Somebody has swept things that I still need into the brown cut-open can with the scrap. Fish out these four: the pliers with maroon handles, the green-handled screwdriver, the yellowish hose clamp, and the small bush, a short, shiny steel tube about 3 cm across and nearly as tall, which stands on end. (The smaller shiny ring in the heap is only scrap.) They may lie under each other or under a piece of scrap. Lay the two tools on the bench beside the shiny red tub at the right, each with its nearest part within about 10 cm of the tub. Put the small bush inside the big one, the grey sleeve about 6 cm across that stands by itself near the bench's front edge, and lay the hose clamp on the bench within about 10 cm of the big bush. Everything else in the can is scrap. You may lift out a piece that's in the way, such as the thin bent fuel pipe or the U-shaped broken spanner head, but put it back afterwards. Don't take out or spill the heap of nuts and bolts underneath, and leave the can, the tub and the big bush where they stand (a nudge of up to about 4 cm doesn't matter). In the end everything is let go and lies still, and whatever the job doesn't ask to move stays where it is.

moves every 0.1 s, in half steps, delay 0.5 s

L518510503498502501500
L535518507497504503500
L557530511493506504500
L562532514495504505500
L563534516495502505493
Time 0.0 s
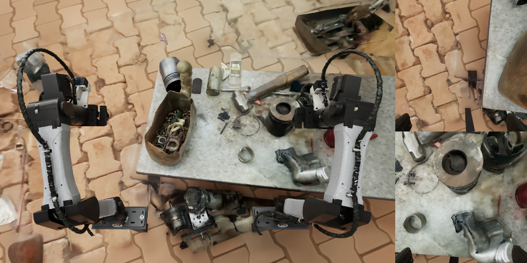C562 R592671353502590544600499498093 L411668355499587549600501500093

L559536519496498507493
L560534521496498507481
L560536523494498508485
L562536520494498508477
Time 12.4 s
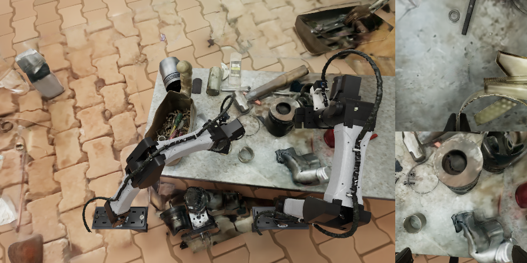C562 R592671353502590544600499498093 L520729354506594532597502476006

L502542491
L500542492
L500544492
L500540492
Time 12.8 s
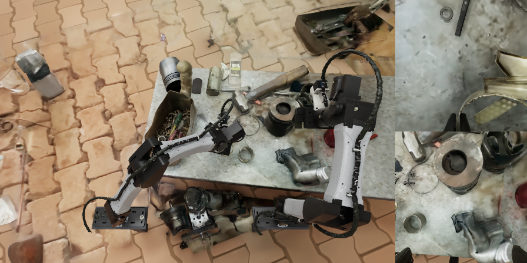C562 R592671353502590544600499498093 L521734355507594533597501476006

L499534490
L500528492
L497524490
L497524490494502500495
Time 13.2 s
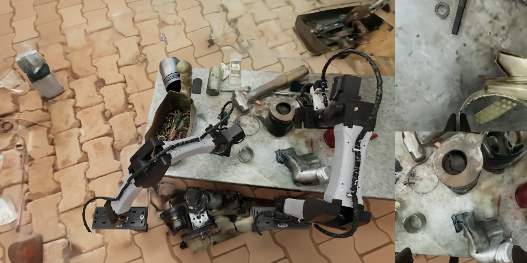C562 R592671353502590544600499498093 L522736355508594533597500476006

L497524490494502502495
L495522491
L498514494
L499508496
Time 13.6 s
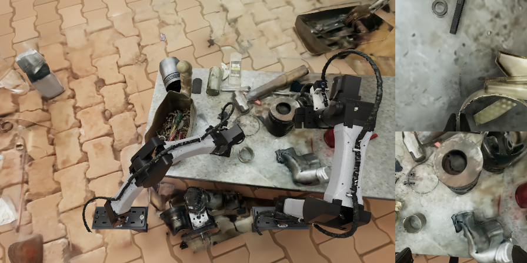C562 R592671353502590544600499498093 L522738355508594533597500476006

hold
L499504498
L498504499
L498504499
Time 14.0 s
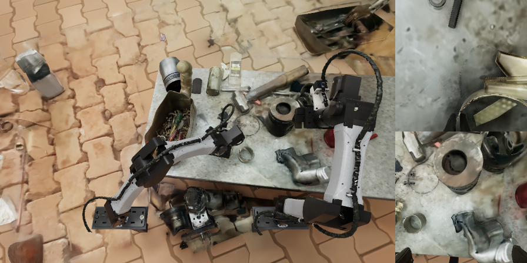C562 R592671353502590544600499498093 L521740354508595531597500476006

L498504499
hold
L498502499
L498502499
L498502499
L498504499
L498502499498500501516
L498504499498500501516
L498480499500500500513
L499452502
R479504500501502502500 L494424502
R457510502499504504500 L493396504
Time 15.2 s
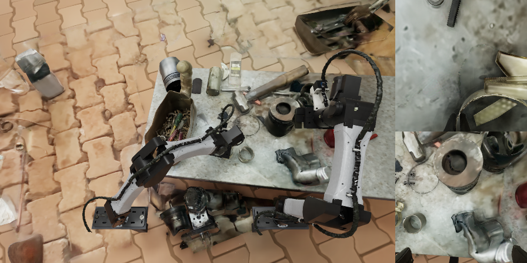C562 R592671353502590544600499498093 L522740354508595531597500476007

R434516502500508506500 L489374505505500495500
R424514502502512508500 L481358505506502492500
R424512504507516509500 L470352504508502492500
R425510506507520509500 L460354505508502492500
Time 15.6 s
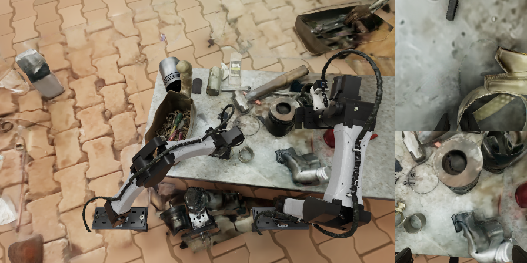C562 R592671353502590544600499498093 L521741353506596529597501476020

R426510510507522510500 L450364506509502493500
R427510512507524510500 L443374503507502494500
R427510512507524510500 L438380503507502494500
R427512512507524510500 L434386500507504494500
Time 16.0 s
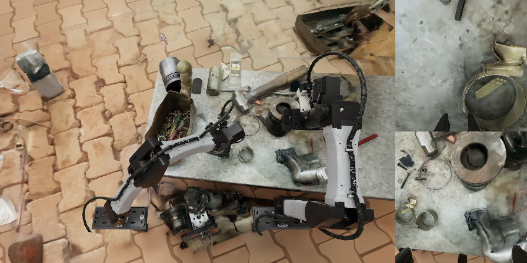C562 R579675352498591542600503500093 L519730352506596528597501475020

R425514514505524511489 L427394497507504496500
R424518517503524510489 L420402495505506496500
R422520519503522510487 L415414494504506499500
R422518517505522509492 L413420493504506499500
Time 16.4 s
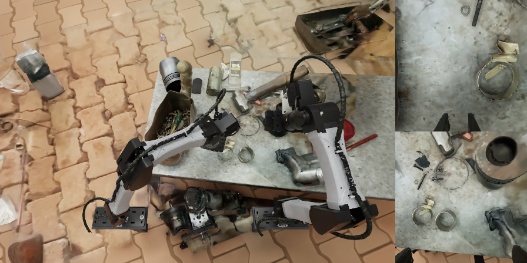C562 R565677352496590542600507495093 L511716352507596528597501474020

R422514517507522510488 L411428492505506496500
R422512517507522510492 L408432490505506496500
R420510518505522511489 L408434490505508496500
R419506520507522510492 L409436494507508496500
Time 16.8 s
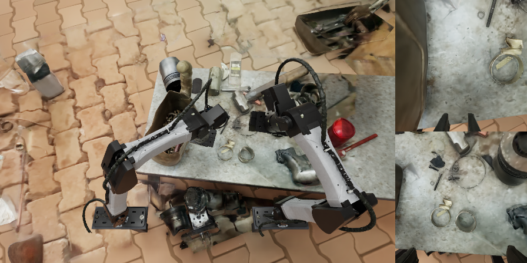C562 R551680352494590542599512490081 L500705352507596528596501473020

R415498522510520512488 L411444492507508496500
R414496520510520512492 L408450490506508498500
R414496520510520512488 L408452490506510498500
R414498518508520512492 L410454490508510498500
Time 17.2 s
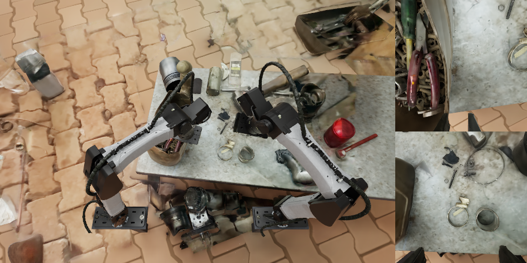C562 R538684352493591542598515484067 L487699351507596527596501471020

R414498518508520512488 L408458488508510498500
R413498516508518512492 L409460488508512498500
R415498515508518512488 L409462488508512498500
R415500515507518510492 L411464487506512498500
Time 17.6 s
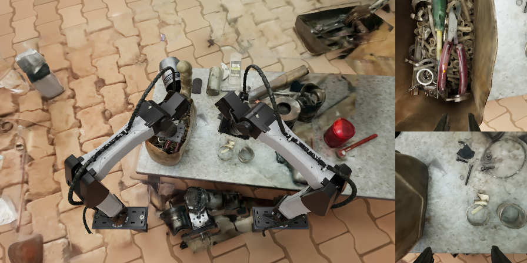C562 R524686353491590543596520479052 L473694351507596526595501470020

R415502515507518510492 L413466485506512498500
R414504513507518510500 L415468484506514498500
R418510510505518509500 L415472484508514498500
R418510510505516509500 L417472484508516498500
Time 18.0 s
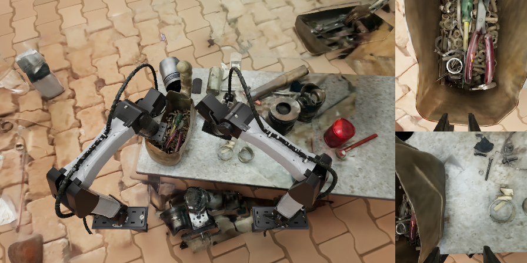C562 R510687354489589544593525473037 L457692351507596526595501469020

R420516510504516507500 L419472483508516500500
R427522508504516505500 L423472484508516500500
R454518505502512501500 L450476485508516500500
R462520504502512501500 L459476486508516500500
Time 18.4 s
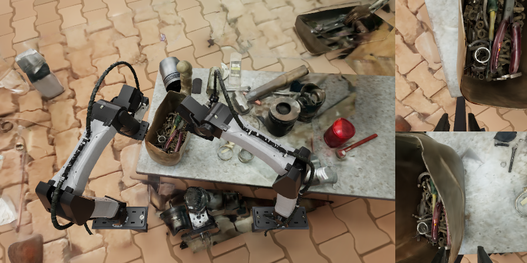C562 R495688355486588545590531468030 L443690350508597525595501468020

R466518505504512501500 L465476487508514500500
R460518507504510501500 L463476487510512497500
R468520503504508499500 L470474490510508499500
R476520503503506497500 L488474493510508499500
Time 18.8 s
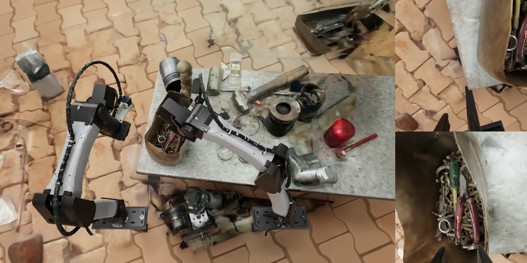C562 R482691356483587546586536464030 L428689349508597524594501466020

R484518502503506497500 L500474494510508499500
R485514504504506499500 L503474495510506499500
R485514504503506497500 L503474495510502499500
R483514505506506498500 L501474496510500499500
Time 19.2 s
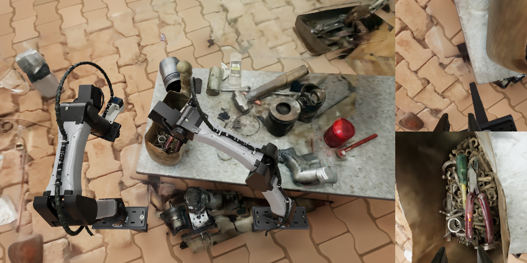C562 R476694356482587547584538461030 L422689348509597523593500463020

R481514505506504498500 L501474498512500499500
R484516502505504496500 L501474498510500499500
R485514504505504496500 L500478500510500499500
R489512505505504496500 L501486502
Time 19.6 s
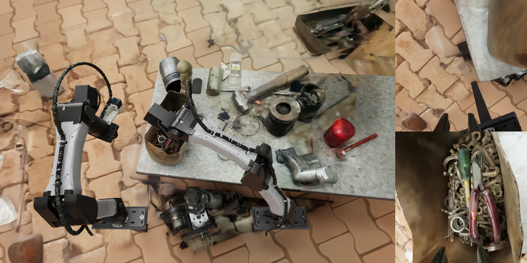C562 R474696356483587546583538460030 L422689348510597523591500459020

R495508504505504496500
R499504504505504496500
R499504504
R499504502
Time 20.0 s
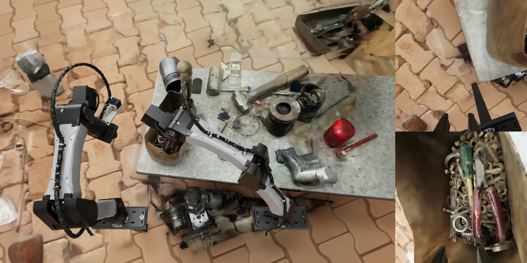C562 R471697356483587547583539459030 L422687347510596526591501459020

R499504502
R499504502
hold
hold
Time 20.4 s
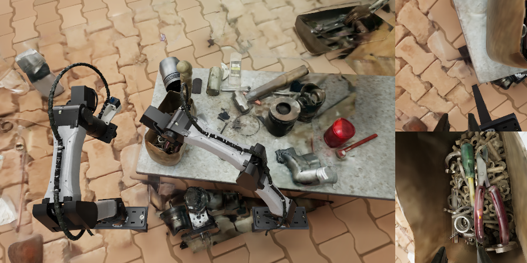C562 R471697357483586548582539459030 L422686347511596527591501459020

hold
hold
hold
hold
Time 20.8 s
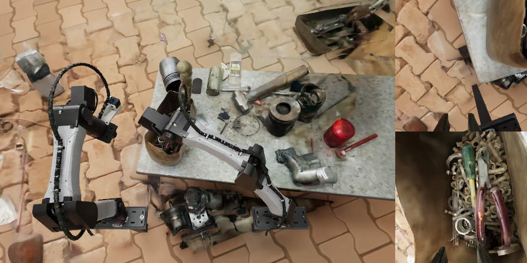C562 R470698357484586549582539459030 L422686347511596527591501459020

hold
R500522508498502494500
R500546516496504487500
R503570524497506480500
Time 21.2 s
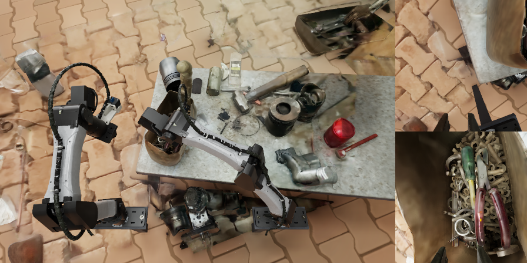C562 R471698357485586549582538459030 L422686348510596528591502459020

R510588528497508474500
R515586523497508476500
R515570525499508482500
R515550523501508487500
R515538523502508491500
R512534522502506493500
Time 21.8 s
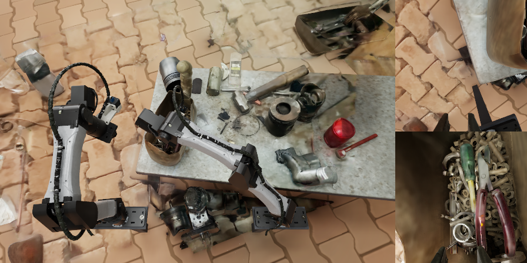C562 R469707359492587548585532457030 L422686348510595528591502459020

R511530518503506495500
R509530516
R511532516
R510530514
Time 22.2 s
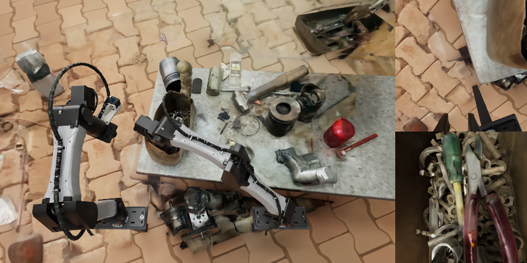C562 R470717360501588547586524455030 L422686348510595528591502459020

R508530514
R510528514
R508522514
R508516514
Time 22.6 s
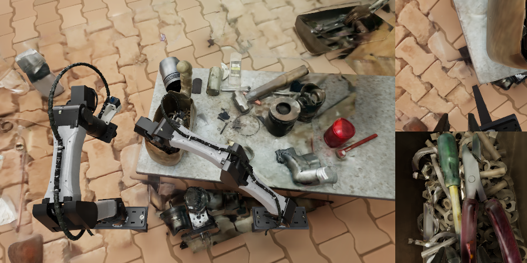C562 R470720361502588548586523454030 L422686348510595528591502459020

R505508509
R504504507
R505504505
R505504505
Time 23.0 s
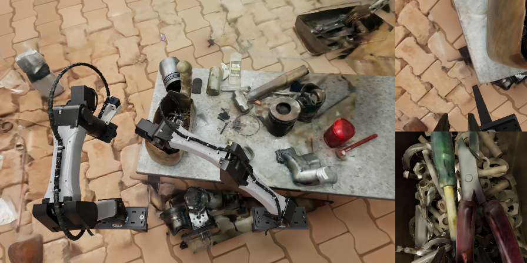C562 R471724362504588548586521454030 L422686348510595528591502459020

R505504505
R505504505
R505504503
R505504503
